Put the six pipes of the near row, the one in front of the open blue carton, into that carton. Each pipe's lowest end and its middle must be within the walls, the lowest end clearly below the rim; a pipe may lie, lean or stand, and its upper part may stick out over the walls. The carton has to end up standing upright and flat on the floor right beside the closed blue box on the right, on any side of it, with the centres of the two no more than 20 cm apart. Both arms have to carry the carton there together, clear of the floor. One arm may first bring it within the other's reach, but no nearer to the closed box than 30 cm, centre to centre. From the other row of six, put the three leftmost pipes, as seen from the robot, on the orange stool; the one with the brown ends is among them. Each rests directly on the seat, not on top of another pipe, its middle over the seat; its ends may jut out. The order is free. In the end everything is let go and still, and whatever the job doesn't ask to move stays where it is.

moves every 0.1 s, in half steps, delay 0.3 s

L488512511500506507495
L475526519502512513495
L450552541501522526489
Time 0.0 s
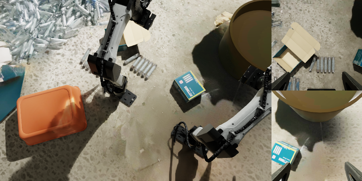C571 R619673317531587539581498442094 L506673395528589537582497443094

L432572557500532536491
L419586573498542540485
L412594581496550541489
L406596582495556539484
L406596582493558536489
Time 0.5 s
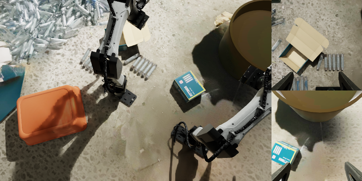C571 R619673317531587539581498442094 L498682401521592532577504437079

L407594581492560532484
L406596579491560530489
L405596578492560524485
L405592581493558522490
L423584568492550517490
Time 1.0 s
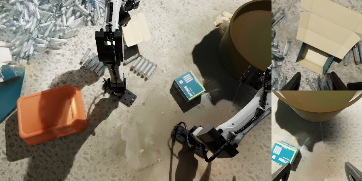C571 R619673317531587539581498442094 L478702416508598520556512418053

L440576557494542513495
L467556534493532507500
L482540517491522504500
L489516509494512502500
L492504503497508502500
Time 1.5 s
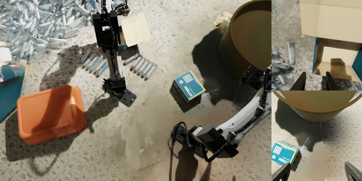C571 R619673317531587539581498442094 L463723429503599511531509405036

L496498501
L494498499
L494498499
L496498498
L496498498
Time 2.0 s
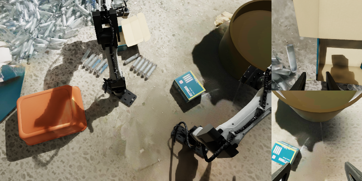C571 R619673317531587539581498442094 L462727431503600509524508403036

L496498498
L496498498
L497500495
L497504492
L498504489494500499500
L498504489494498499500
L498502489
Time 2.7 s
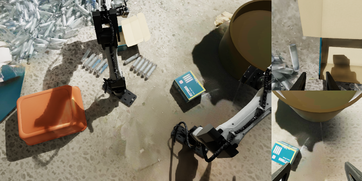C571 R619673317531587539581498442094 L461726432502599510523509403036

L499504488494500499500
L501502490
L501504490494500499500
L501504490494498499500
L501502490
L501504490494498499500
L501504490
L501504490494498499500
L501502490494498499500
L501504490494498499500
L501502490
L499524488489500498500
L497544485483502497500
L500556486481502496500
L504554488481504496500
L509540492483504497500
L510530493489504498500
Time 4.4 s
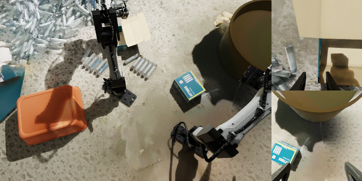C571 R619673317531587539581498442094 L461730431503600506523505403036

L511516491492504498483
L507506486494502499483
L507504486494502499472
L507504486494502499480
L507504486494502499495
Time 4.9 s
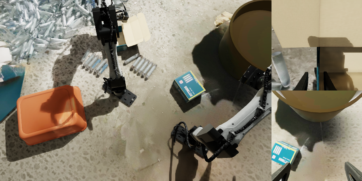C571 R619673317531587539581498442094 L461737431504600499522498403024

L507504488
L507504488
L507504488
L501504487496492498498
L496504486496484498498
L489504483496470498498
L487504480496458498498
L480504477496448498498
L476504471496444498498
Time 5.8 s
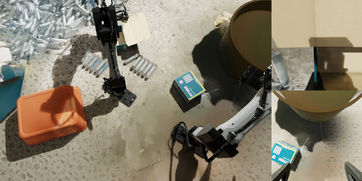C571 R619673317531587539581498442094 L461737431504600498523498403003

L472504466493442497498
L472504461492442498498
L472504458490442499498
L474504455490444499498
L477504455490452499498
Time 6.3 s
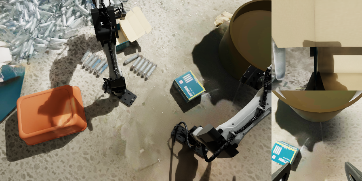C571 R619673317531587539581498442094 L459737431505600502546500411003

L480506456488460501498
L486504461488472501498
L489504462488480501498
L492504462488484501498
L492506462488486501498
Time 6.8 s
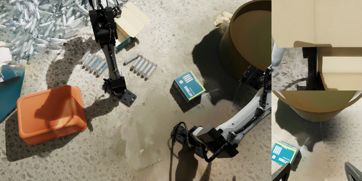C571 R619673317531587539581498442094 L456737430506600504566500425003

L492504462488486501498
L493504464488488501498
L493506464488488501498
L493504464488488501498
L498502482494494499520
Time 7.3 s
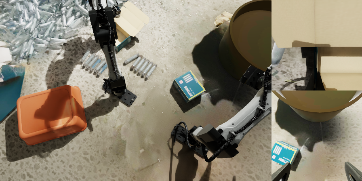C571 R619673317531587539581498442094 L455737429505600504568500427003

L500500500500500500520
L501480502506500501514
L501462502511500502500
L501422502526500507500
L503384501539502512500
L530384466541506511500
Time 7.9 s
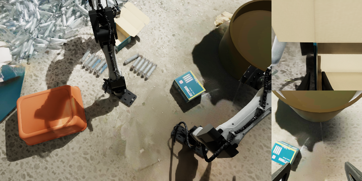C571 R619673317531587539581498442094 L455737429505600504568499427021

L556406436537510512500
L583450408526514507500
L591476403525514505500
L590486404530510502505
L588484408536510500505
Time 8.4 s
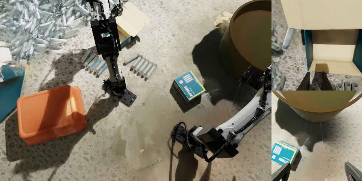C571 R619673317531587539581498442094 L463721417501598519563514424021

L586482413546510493505
L588484415550512488500
L578518426529506486500
L570546436506500484500
L544572468480488492500
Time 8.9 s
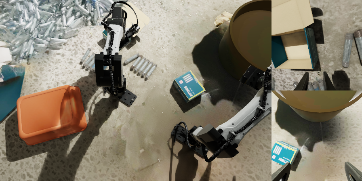C571 R619673317531587539581498442094 L480722394504595532552525418027

L524584486464480500500
L509564506469480504500
L506544513481484503500
L508510519499488498500
L509494525509492496500
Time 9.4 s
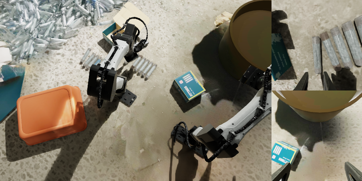C571 R619673317531587539581498442094 L490736380506599516550511414028

L509488525511494495500
L508488523511494495500
L508488523511494495500
L510488522511496495500
L507488522511496498500
